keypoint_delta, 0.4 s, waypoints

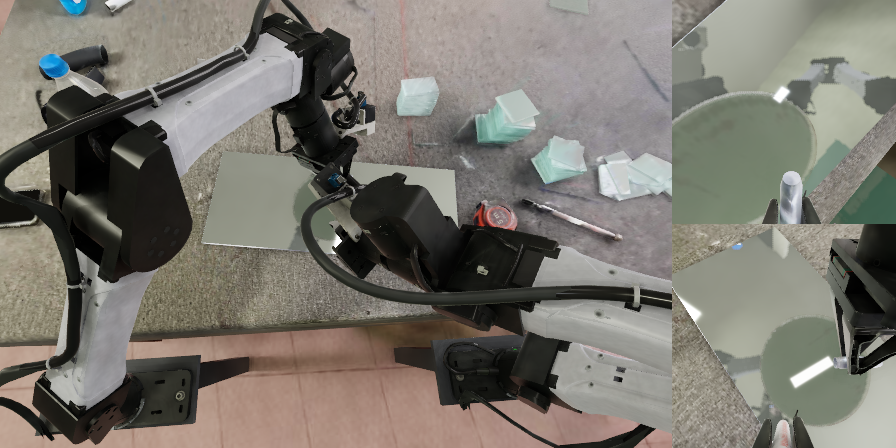R 19 448 173, -49 70 52, 66 -9 74, 10. L 23 499 266, 38 88 -29, 66 -48 -58, 12. Camera 571, 3 93 35, 100 -3 0

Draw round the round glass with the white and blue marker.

R502516505497497497483502482 L494510515490511517505498505
